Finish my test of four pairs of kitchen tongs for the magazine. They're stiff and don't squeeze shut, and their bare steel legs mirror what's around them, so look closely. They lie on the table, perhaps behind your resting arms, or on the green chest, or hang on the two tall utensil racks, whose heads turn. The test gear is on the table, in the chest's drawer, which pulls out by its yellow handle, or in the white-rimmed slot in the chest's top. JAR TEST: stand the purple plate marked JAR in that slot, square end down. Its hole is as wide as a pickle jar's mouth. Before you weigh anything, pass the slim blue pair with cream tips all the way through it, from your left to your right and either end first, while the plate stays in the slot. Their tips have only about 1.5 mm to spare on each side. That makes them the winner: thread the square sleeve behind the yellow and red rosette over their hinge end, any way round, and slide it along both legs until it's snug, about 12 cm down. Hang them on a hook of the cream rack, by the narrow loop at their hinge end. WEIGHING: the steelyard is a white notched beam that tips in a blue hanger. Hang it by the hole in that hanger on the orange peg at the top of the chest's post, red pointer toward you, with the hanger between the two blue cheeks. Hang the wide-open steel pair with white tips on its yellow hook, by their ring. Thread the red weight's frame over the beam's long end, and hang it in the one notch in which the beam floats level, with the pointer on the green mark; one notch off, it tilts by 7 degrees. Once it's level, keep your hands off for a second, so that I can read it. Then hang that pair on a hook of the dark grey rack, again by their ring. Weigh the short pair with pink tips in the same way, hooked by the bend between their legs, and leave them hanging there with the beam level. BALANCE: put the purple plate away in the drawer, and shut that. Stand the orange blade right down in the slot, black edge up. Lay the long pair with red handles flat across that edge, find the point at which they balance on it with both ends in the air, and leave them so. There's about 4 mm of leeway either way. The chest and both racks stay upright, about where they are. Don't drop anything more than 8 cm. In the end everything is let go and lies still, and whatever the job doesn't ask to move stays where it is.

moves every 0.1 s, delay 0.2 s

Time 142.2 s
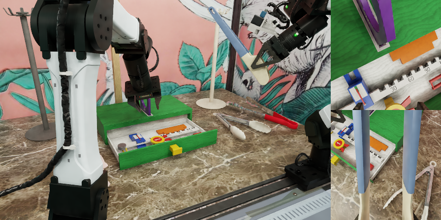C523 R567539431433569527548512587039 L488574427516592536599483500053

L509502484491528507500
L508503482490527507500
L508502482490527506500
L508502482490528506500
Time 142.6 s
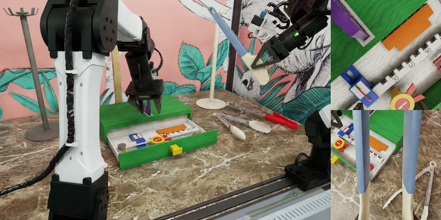C523 R567539431433569527547512587039 L490575424517595525596490475053

L507502481490528505500
L506502481490528505500
L506501480490528505500
L506501480490528505500
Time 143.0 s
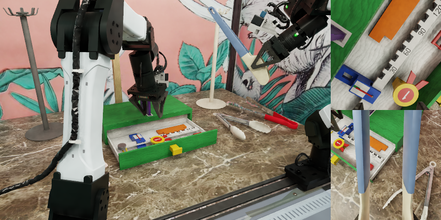C523 R567539431433569527547512587039 L491577422515598514587493452053

L505500480489527505500
L503499482491520504500
L502499483491519504500
L501500482491521505500
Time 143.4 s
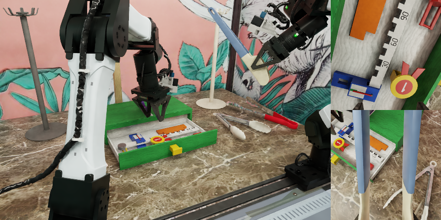C523 R567539431433570527547512587039 L493578419513599504572493431053

L501499485492517504500
L501500483491519505500
L500499482490521505500
L500498485491517504500
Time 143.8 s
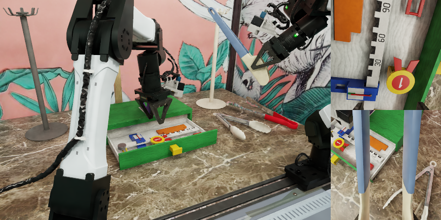C523 R567539431433570527547512587039 L493579417510599497559492419053

L499497486493511503500
L498496487494505502500
L498495488495502502500
L499495490495501502500
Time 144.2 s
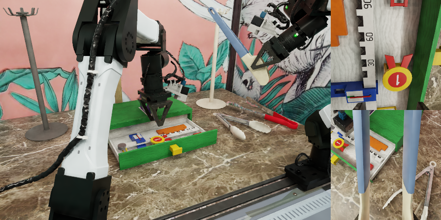C523 R567539431433570527547512587039 L494580416507599492546490412053

L499495490496501501500
L500496492496501501500
L500498493497500501500
L500499496
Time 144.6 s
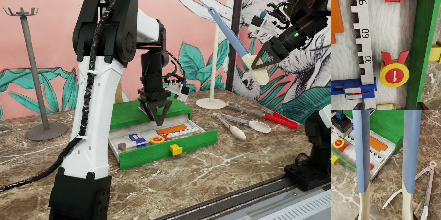C523 R567539431433570527547512587039 L493579415506599490545488411053

hold
hold
hold
hold
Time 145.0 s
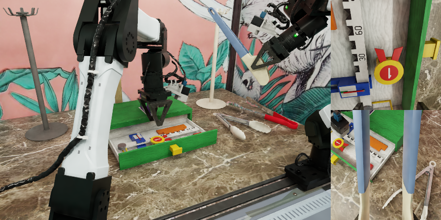C523 R567539431433570527547511587039 L493579413505599487545487411053

L500507500
L501513499
L502517499
L502515500
L503512502
L502512502
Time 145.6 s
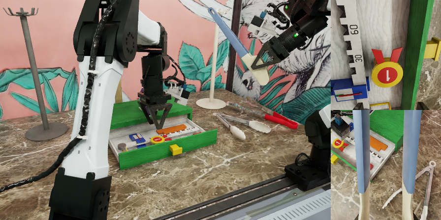C523 R567539431434570527547511587039 L493581412505599486545486412053

L502513501
L502513501
L503513501
L502513501
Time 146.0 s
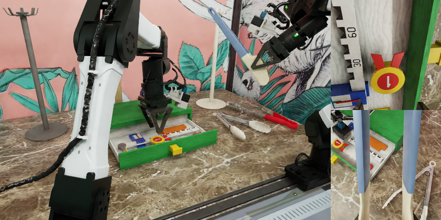C523 R567539431434570527547511587039 L494584412505599486545486412053

L502510501
L502507501
L501506501
L501506500
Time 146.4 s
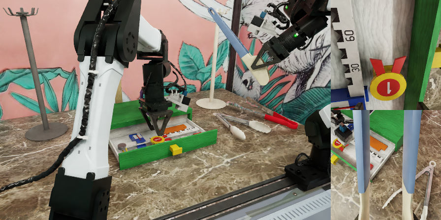C523 R567539431434570527547511587039 L494586412505599487545486412053

L501505500
L501505500
L501504500
L500502500
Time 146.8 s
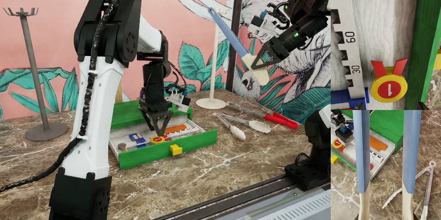C523 R567539431434570527547511587039 L494587412505599487545487412053

L500501501
hold
hold
L500504499
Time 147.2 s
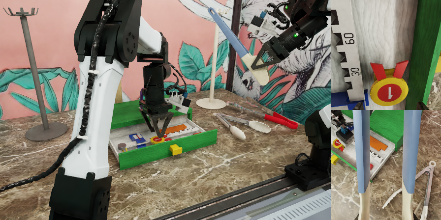C523 R567539431434570527547511587039 L494588412505599488545487412053

L501508499
L500508499
L501508500
L501508500
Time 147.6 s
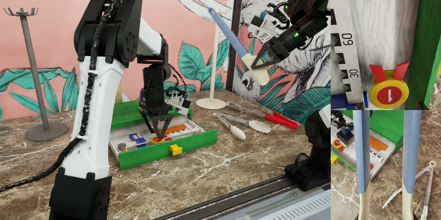C523 R567539431434570527547511587039 L494589412505599487545487412053

L501509499
L502509500
L502509500500500499500
L502510500
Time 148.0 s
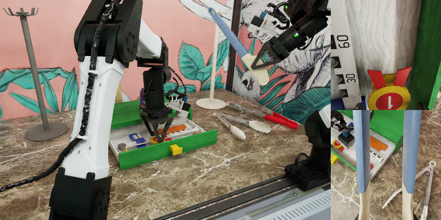C523 R567539431434570527547511587039 L494591411505599488545487412053

L501508500
L501505500
L501502501
hold
